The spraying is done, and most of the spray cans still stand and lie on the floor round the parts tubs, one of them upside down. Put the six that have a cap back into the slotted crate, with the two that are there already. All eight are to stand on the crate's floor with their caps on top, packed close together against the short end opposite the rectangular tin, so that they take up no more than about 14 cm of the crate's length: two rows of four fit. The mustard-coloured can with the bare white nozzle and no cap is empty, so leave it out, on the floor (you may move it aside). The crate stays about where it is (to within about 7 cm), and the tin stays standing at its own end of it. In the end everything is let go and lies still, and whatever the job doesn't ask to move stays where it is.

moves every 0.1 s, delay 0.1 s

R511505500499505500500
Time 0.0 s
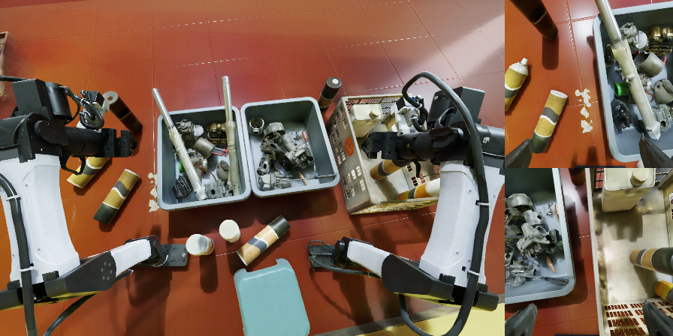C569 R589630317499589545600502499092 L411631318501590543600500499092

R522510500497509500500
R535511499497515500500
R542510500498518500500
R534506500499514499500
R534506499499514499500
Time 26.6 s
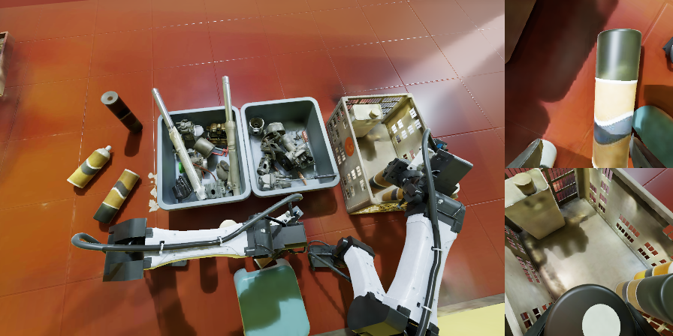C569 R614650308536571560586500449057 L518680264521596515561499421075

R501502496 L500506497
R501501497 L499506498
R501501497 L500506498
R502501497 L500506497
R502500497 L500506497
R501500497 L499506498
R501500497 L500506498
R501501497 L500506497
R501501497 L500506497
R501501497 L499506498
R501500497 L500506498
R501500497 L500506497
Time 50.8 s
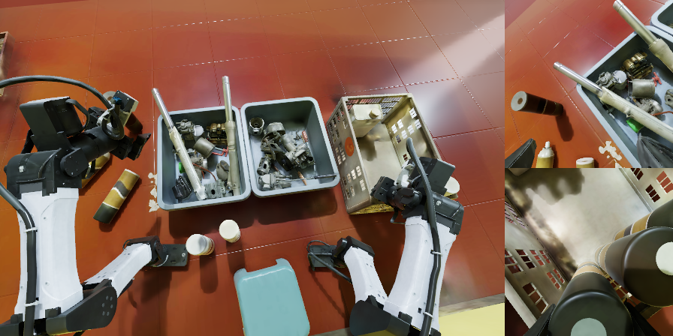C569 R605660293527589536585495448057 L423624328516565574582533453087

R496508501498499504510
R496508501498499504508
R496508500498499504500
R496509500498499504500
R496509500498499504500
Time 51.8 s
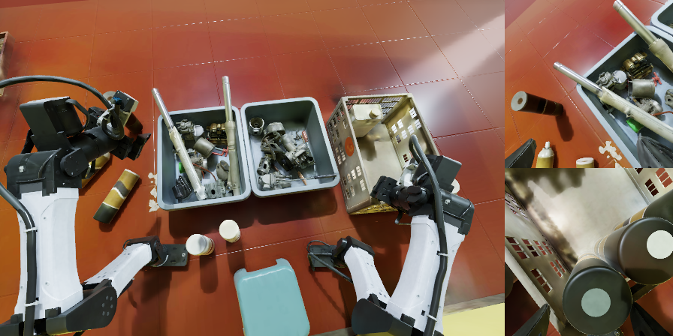C569 R602652290524591533587494451071 L423624328516565574582533453087

R464473504498487502514
R464486502496487502506
R463491502496487502500
R461496502496487501500
R467498502496489501500
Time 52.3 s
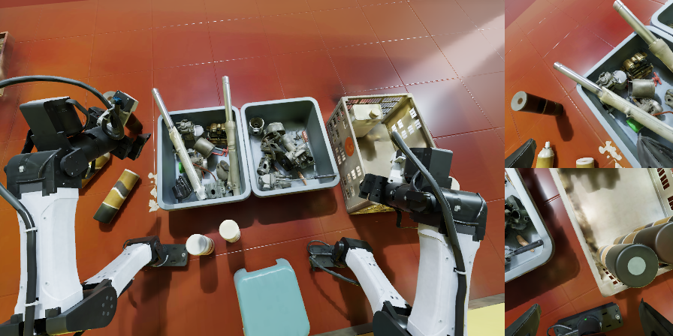C569 R588644290516592536596494472085 L423624328516565574582533453087

R468500500495490501500
R464501499495488501500
R467501500495489501500
R466502499495490500500
R463502497495488500500
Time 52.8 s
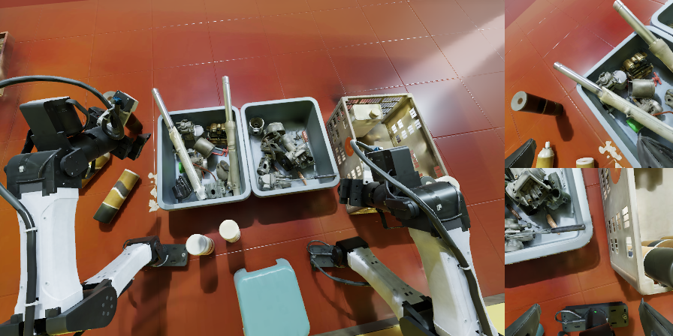C569 R573645290507593535600495494085 L423624328516565574582533453087

R466502497495489500500
R465501496495490499500
R462501494495488499500
R463501494496489499500
R463501492495489499500
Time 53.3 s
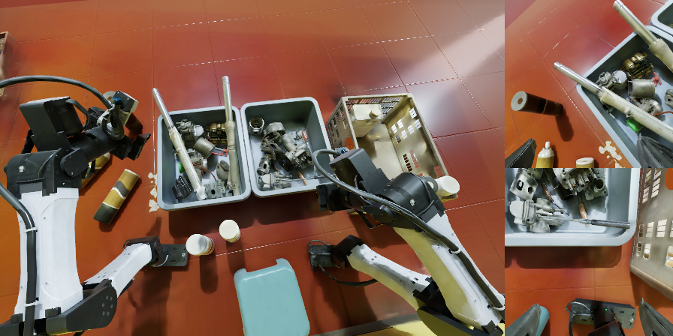C569 R557646288500595531598494517085 L423624328516565574582533453087

R461500490495489499500
R460499489495488499500
R459500488495488499500
R458500487495487499500
R457500486495487499500
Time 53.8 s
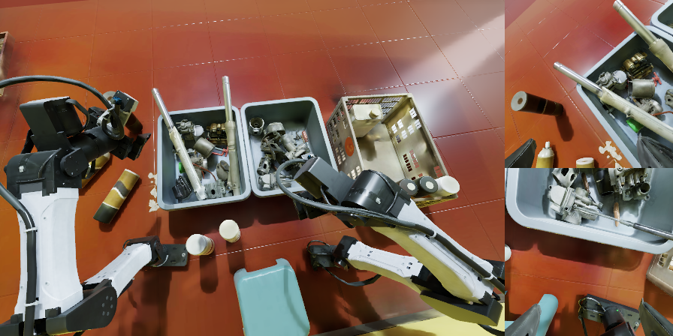C569 R541646285495596527593494536085 L423624328516565574582533453087

R456501485494486498500
R454502483494485498500
R453503481494485498500
R468503485495489499500
R468503485495490499500
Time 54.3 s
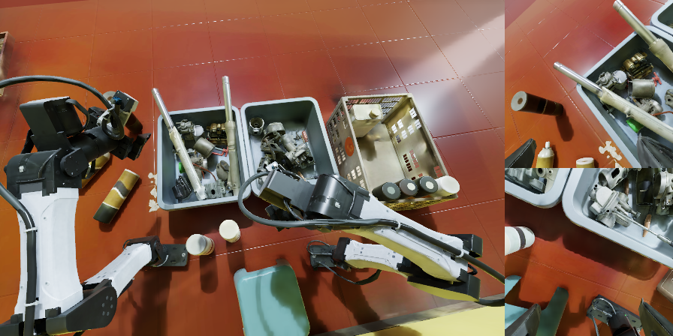C569 R525647280493597522583493555085 L423624328516565574582533453087

R463502483494488499500
R455504480493484498500
R467506483494488498500
R468507482494487498500
R463506479494486498500
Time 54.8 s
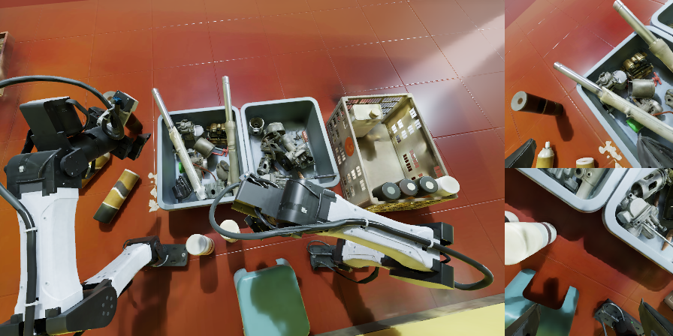C569 R512647275491598518575495566085 L423624328516565574582533453087

R456507477494483497500
R468509480494487496500
R473510482494488496500
R475509483494489497500
R475511482495489497500
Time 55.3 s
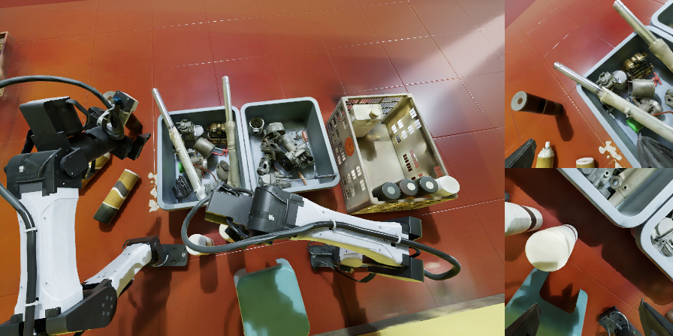C569 R499648271489598514563496577085 L423624328516565574582533453087

R478512482495490496500
R481510484495491496500
R484509486495493497500
R487509488495494497500
R488508489496494497500
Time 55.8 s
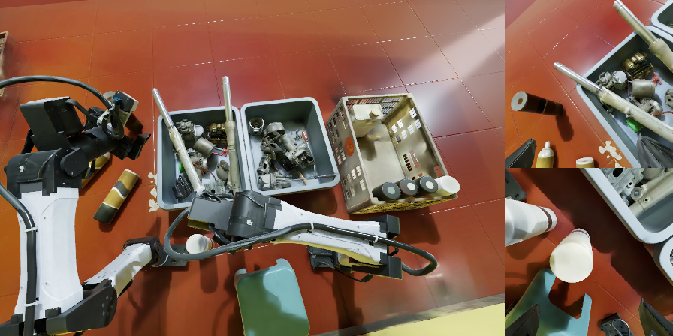C569 R492650268489599511556497583085 L423624328516565574582533453087

R487508489496495498500
R488508489496495498500
R488508490496495498500
R489508490496496498500
R491508490497496498500
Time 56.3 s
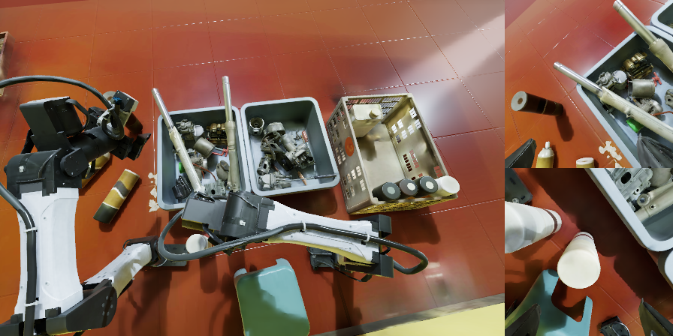C569 R489651267489599510553498585085 L423624328516565574582533453087

R493507490497497498500
R494507490497497498500
R494507491496498498500
R494507491496498498500
R494507491496498498500
R494507491497498498500
R494507492497498498500
R496506492497498498500
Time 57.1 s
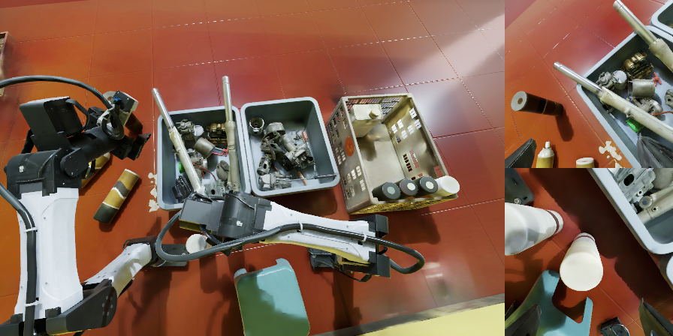C569 R488651267489599510552498585085 L423624328516565574582533453087

R497504493497498498500
R497504494498498499500
R497505494498498498500
R498505494498499498500
R498505494498499498500
R498505494498499498500
R498505494498499498500
R498505494498499498500
R498504495
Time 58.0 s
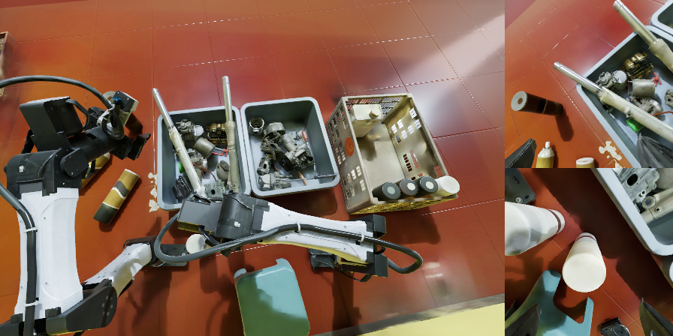C569 R487652266489599509551498586085 L423624328516565574582533453087

R499502496
R500501498
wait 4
R501506502499501500500
R500513505499502502500
R500525506
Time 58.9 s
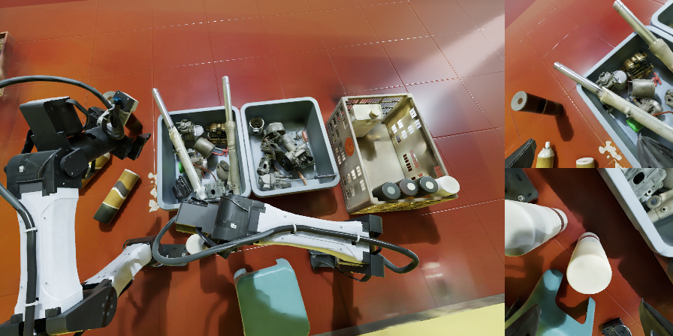C569 R486653265489599508551499586085 L423624328516565574582533453087

R504532505
R506526506
R506519506
R506517507500501500500
R505518507
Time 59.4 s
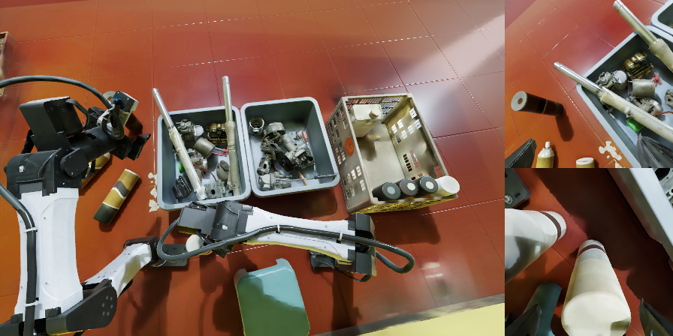C569 R484667265490599507551499586085 L423624328516565574582533453087

R506512507
R507506506
R507501506500501500460
R506500506500501500460
R506500506500501500460
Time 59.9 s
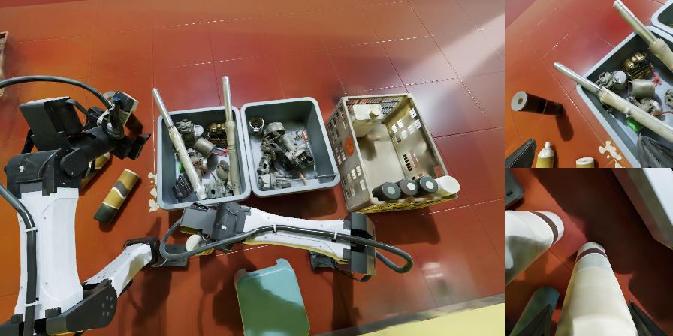C569 R484670266490599506551500586060 L423624328516565574582533453087

R506500505500501500460
R506500506501501500460
R506500506501501500460
R503479506501501502490
R501458507501501505490
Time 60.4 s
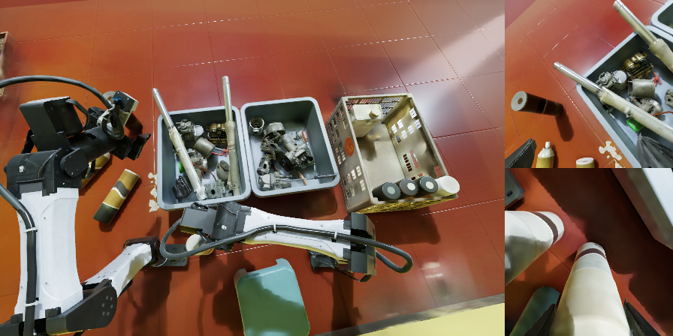C569 R484670266491599506551499586056 L423624328516565574582533453087

R505436510504503509490
R509426514506505513490
R529430517508507512490
R545432522510509513490
R553435527513510516490
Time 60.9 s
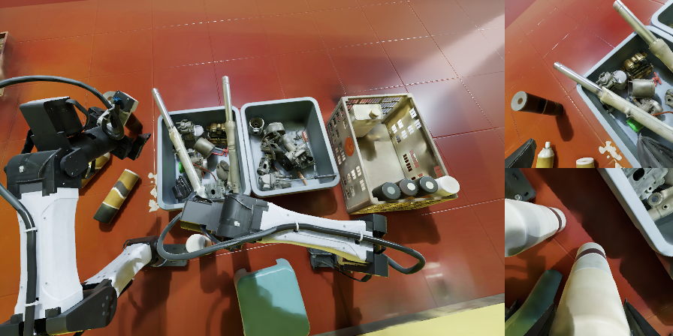C569 R491649267486599508553500585056 L423624328516565574582533453087

R559440529514511516490
R557456527514510512490
R552470525512509508490
R547478524511508505490
R535485519509506503490
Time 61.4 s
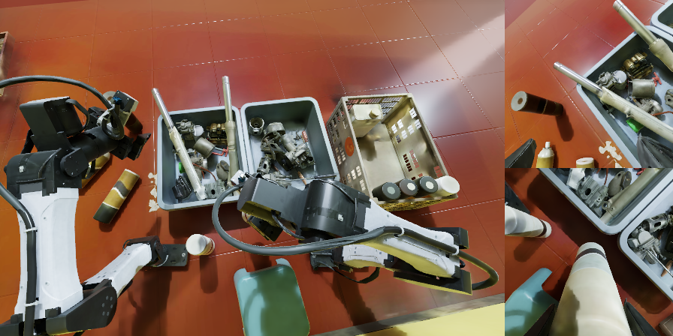C569 R509632274471593521562501578056 L423624328516565574582533453087

R536485519510506503490
R540485521510507504490
R546483524511509504490
R537485519510507503490
R537488520510506502490
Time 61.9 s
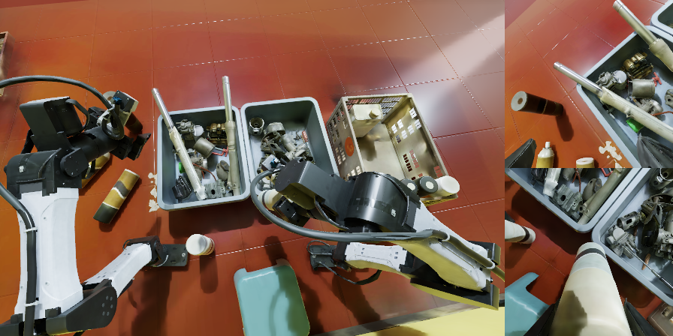C569 R521627281469590530569500572056 L423624328516565574582533453087

R539491523509507500490
R544490526509508500490
R544486524510507501490
R544484522510506501490
R541483520510506500490
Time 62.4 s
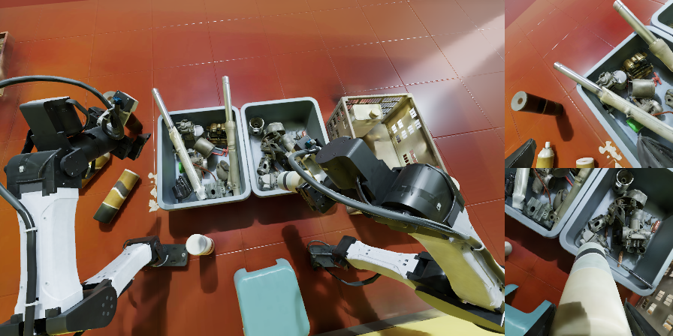C569 R536623291472587542578495563056 L423624328516565574582533453087

R530486514509503500490
R530487515508503499490
R534486518508505499490
R539485522508506498490
R528485515508503498490
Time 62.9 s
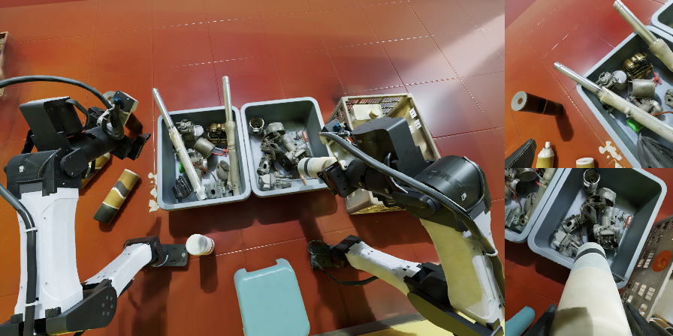C569 R550621299480585548584490553056 L423624328516565574582533453087

R526484514508502498490
R530485517507503498490
R537484520507506497490
R528486515507503497490
R527486514506502497490
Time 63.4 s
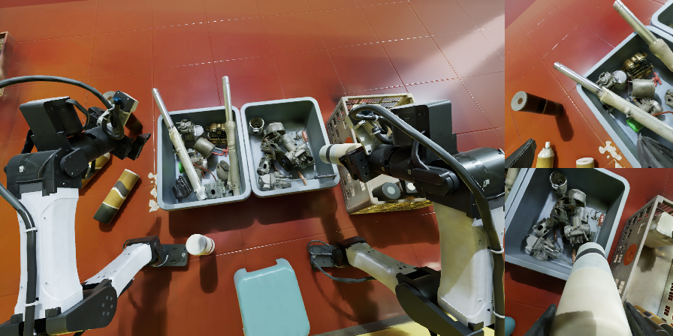C569 R565618308490584553589483543056 L423624328516565574582533453087

R531484516506503497490
R537483519507506497490
R527487512506503497490
R528488512505503497490
R532486515505504497490
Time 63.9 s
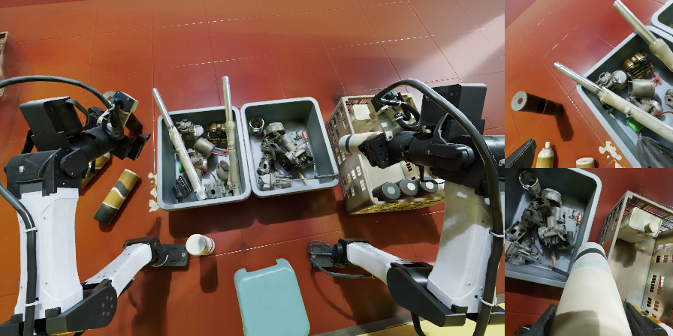C569 R576616314496584555591480536056 L423624328516565574582533453087

R539487518505506497490
R528490512504503497490
R528493511503503498490
R531493513503504498490
R539496516501506498490
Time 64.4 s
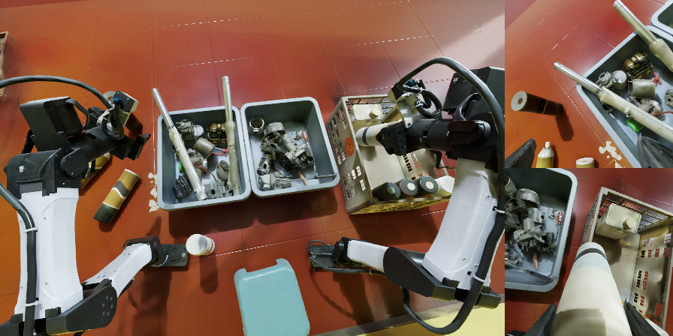C569 R590615321504584554594478527056 L423624328516565574582533453087

R528496512501504498490
R525503511499504499490
R526508510498505500490
R532514512496507500490
R526511510497505500490
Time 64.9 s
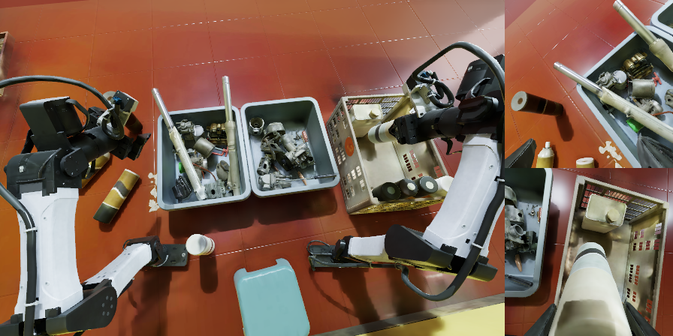C569 R600620326507587548595480522056 L423624328516565574582533453087

R522515508496505500490
R521518506495505501490
R523525506492506502490
R521524505493506502490
R520528503491506502490
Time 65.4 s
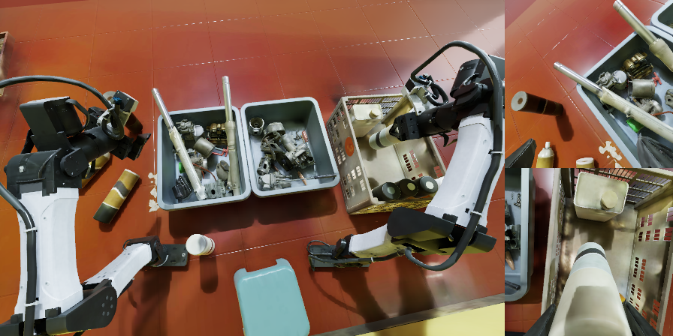C569 R607631331505593536597487519056 L423624328516565574582533453087

R520530499491507502490
R522537498488508503490
R520533498490507503490
R518531491491506502490
R516527484493505501490
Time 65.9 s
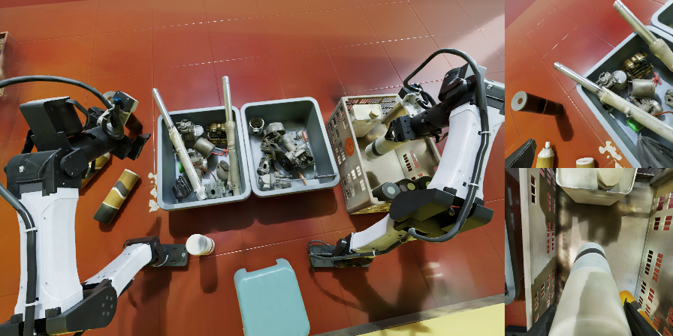C569 R613646333501598521599496515056 L423624328516565574582533453087

R515525481494504500490
R513519483496504500490
R509512484498502499490
R506508485
R504504485500500498490
